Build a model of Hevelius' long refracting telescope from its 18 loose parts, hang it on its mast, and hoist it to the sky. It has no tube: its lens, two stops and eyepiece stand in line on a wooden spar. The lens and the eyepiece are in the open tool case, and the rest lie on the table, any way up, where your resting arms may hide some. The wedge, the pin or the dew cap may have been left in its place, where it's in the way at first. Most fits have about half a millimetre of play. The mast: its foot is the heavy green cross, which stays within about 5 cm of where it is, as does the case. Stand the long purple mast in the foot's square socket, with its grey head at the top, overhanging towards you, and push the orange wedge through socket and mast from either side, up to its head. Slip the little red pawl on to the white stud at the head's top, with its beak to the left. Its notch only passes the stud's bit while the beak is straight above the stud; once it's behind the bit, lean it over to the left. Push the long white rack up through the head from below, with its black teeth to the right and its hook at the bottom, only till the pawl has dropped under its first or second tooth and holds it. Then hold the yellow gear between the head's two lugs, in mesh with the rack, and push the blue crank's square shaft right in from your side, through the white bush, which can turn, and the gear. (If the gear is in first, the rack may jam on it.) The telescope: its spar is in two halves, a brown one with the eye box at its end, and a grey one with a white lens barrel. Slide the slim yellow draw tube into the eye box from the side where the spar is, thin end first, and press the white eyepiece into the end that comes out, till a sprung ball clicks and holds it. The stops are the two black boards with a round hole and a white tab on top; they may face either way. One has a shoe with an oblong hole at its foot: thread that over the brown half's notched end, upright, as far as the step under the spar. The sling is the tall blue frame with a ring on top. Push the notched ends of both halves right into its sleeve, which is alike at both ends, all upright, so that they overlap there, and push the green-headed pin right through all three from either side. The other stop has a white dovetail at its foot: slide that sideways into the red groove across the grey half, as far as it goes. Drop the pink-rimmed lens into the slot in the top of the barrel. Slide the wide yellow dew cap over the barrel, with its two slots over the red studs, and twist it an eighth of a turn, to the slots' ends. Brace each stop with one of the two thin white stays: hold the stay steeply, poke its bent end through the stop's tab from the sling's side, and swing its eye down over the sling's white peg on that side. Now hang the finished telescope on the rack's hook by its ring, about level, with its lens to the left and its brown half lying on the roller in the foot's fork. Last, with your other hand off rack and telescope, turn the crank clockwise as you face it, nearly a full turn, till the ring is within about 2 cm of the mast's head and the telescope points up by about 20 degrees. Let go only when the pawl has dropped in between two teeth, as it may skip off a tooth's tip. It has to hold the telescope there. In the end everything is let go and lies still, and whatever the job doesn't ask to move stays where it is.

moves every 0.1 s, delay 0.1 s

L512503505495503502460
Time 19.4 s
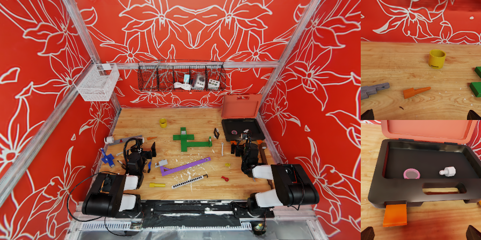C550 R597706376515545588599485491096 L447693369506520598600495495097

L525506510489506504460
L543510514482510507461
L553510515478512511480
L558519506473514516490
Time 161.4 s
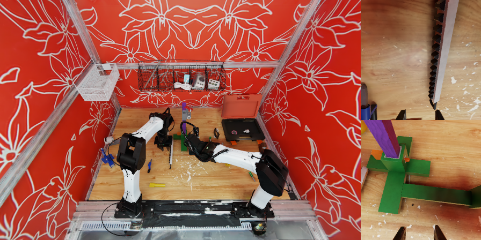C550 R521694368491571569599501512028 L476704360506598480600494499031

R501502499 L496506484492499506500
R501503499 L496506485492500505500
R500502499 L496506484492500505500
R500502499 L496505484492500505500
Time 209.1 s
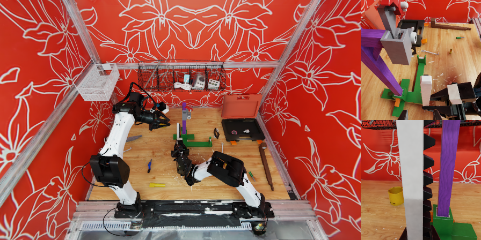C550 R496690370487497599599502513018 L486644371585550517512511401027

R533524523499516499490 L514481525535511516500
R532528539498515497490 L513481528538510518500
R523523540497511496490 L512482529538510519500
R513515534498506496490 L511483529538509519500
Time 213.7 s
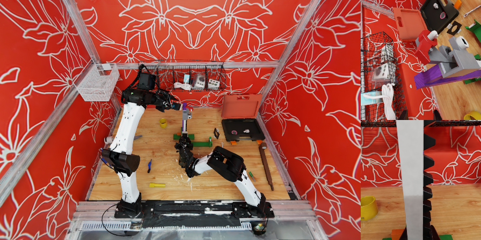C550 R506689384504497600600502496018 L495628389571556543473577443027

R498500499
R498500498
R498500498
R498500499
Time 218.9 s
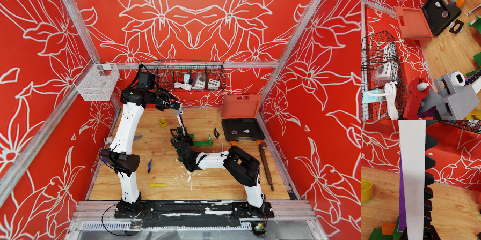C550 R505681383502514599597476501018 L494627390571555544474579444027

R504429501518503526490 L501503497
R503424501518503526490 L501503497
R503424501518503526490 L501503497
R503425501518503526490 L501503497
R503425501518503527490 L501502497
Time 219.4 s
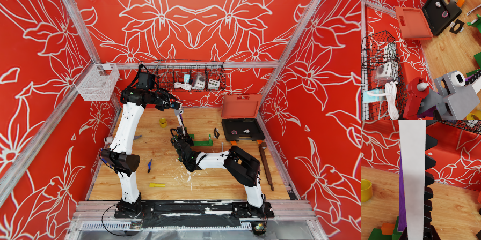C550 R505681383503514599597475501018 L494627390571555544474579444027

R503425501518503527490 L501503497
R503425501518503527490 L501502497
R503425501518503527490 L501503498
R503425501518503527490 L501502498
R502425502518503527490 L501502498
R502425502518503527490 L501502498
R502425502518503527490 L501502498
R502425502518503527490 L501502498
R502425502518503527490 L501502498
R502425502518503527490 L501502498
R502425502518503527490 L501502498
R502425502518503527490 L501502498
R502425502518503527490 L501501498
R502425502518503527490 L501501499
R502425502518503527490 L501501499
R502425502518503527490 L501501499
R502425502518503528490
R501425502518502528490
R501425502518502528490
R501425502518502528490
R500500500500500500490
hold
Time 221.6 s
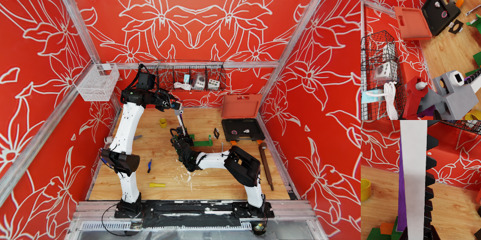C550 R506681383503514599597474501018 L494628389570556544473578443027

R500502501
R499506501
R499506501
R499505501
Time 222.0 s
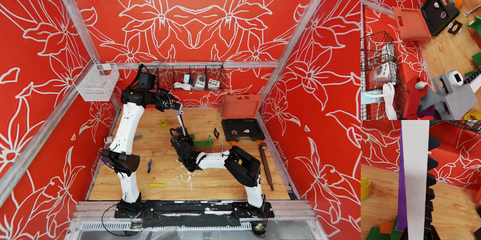C550 R506681383503515599596474501018 L494628389571556543473578443027

R499506501503500503490
R499507500504501504490
R499508500505501506490
R499509500506501507490
R499510500507501508490
R499511499507502510490
R499512499508502511490
R500512499509502512490 L500499502
R500513499510503513490 L499499502
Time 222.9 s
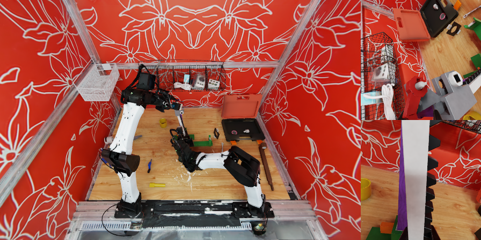C550 R505682383503514599597475500018 L495628388571556542473577442027

R500512499510503513490 L499498504
R501512499510503514490 L497498505
R502512498510503514490 L497497506503499500500
R503513497510503514490 L496497507504498500500
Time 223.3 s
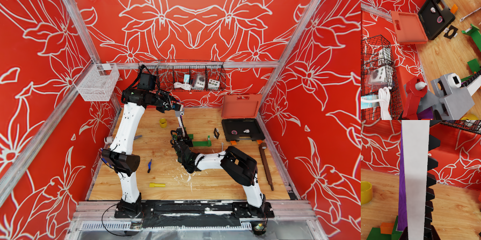C550 R504683383503510599597478499018 L496629387572557540472576441027

R504513496510503515490 L496496508504498500500
R504513496509503516490 L496495508504498500500
R505513496509503517490 L496490507506498499500
R505514496509503517490 L496490507506498499500
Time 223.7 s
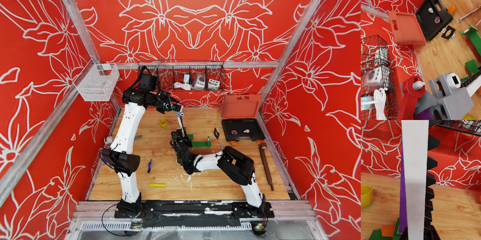C550 R504683383504507600598480497018 L496631387572558539472575440027

R505515496510503518490 L496491506505498500500
R505515496510502518490 L497493503504498500500
R505514495510502518490 L498494501
R504513495508501516490 L498495501
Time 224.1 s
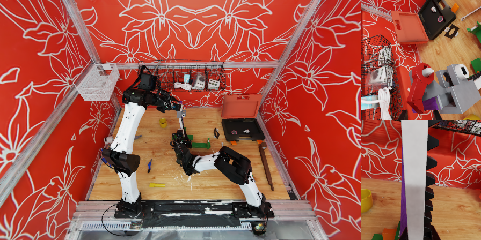C550 R504684383507503600599486493018 L496629389572556541472577443027

R504512496507500515490 L498496499
R504512496506499514490 L498497498
R503512496506499514490 L498497497
R503512496506499514490 L499497497
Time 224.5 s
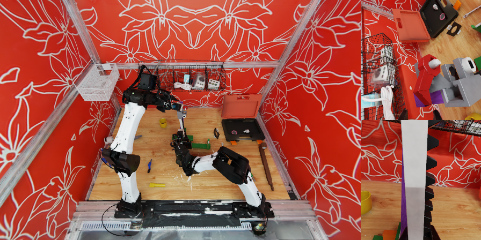C550 R504684383508502600599487492018 L496629389571556542472578443027

R503511497506499513490 L499497497
R502509498505498511490 L500499498
R503507499503498509490
R502507499502498507490
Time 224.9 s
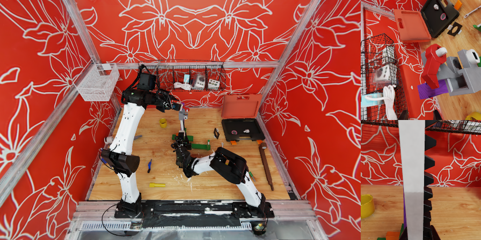C550 R504685382508498600599493492018 L495628388571556543473578444027

R501507499502499506490
R500506499501499505490
R500505499501499504490
R501505500
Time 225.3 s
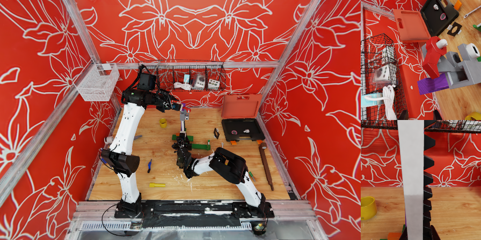C550 R504685382507497600600497493018 L495628388571556543473578444027

R501505500
R501506500
R503509500
R505512500497503497490
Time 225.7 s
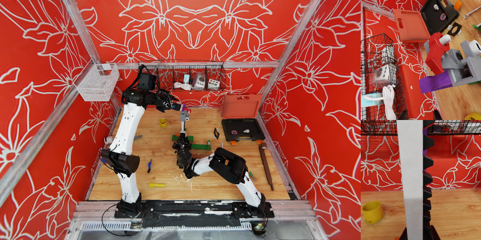C550 R503683381504495600600502496018 L495628388571556543473578444027

R505512501497503497490
R505512501497503497490
R503510500498502499490
R501508500500501500490
R499506501501501501490
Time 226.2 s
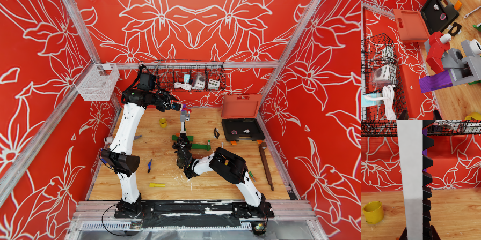C550 R503683381504495600600503496018 L495628388571556543473578444027

R498505501502501502490
R499505501
R500505501
R501505501
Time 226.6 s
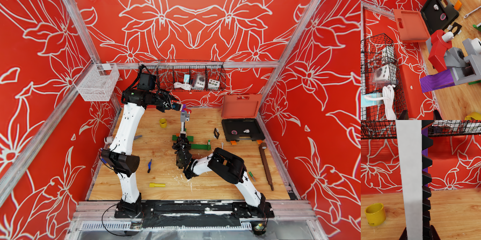C550 R503683381504493600600505496018 L495628388571556543473578444027

R501505501
R501505501
R500505501
R500505501
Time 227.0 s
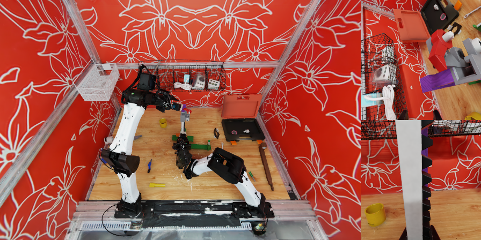C550 R502683381504493600600505496018 L495628388571556543473578444027

R501505501
R501504500
R501504500
R501504500
R501504500
R501504500
R501504500
R501504500
R500500500499500500490
R499497500500500502490
R500494499499500501490
R501492499
R503491501
R505489503500501499490
R503489501
R501488500499500500490
R501488500
R501488500
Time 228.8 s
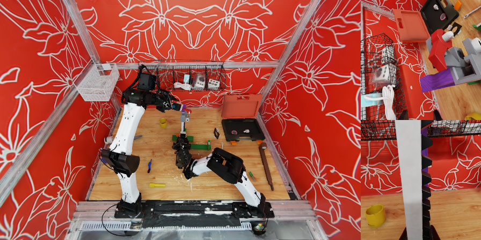C550 R502683381505492600600506496018 L495628388571556543473578443027

R501488500
R501488500
R501489501
R501489502
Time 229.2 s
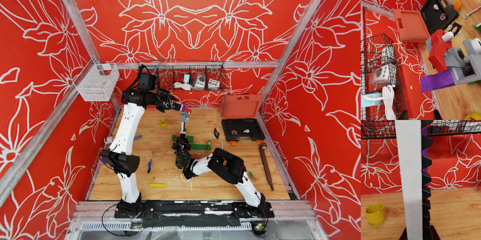C550 R502683381505494600600506495018 L495628388571556543473578443027

R501489502
R501489502
R501490502
R501492502
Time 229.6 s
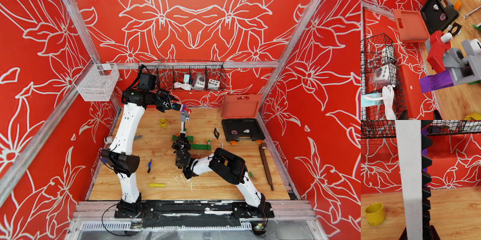C550 R502682381506495600600505495018 L495628388571556543473578443027

R500494501
R500496501
R500497501
R500498501
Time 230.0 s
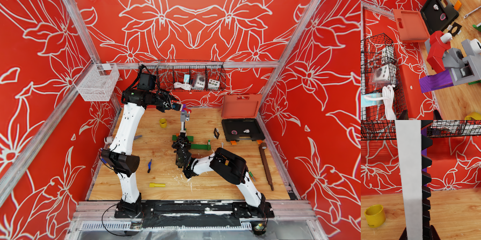C550 R503681381505494600600505495018 L495628388571556543473578443027

hold
hold
hold
hold
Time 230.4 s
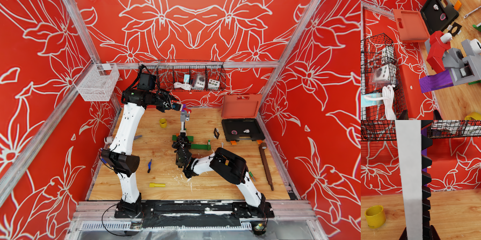C550 R503681381505494600600505495018 L495628388571556543473578443027

hold
R500498500501502502490
R500497499501503503490
R501495499501503503490
R501492498500503503490
R503490500501504503490
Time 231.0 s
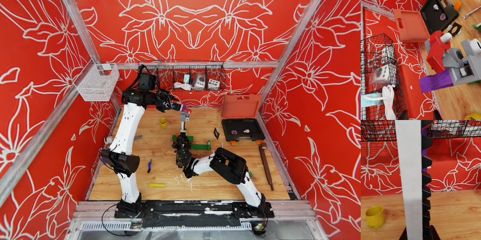C550 R503680381505493600600504495018 L495628388571556543473578443027

R505488502501504502490
R503488501501504502490
R501488499500503502490
R500488499500503502490
R500488499500503502490
R500489499500503502490
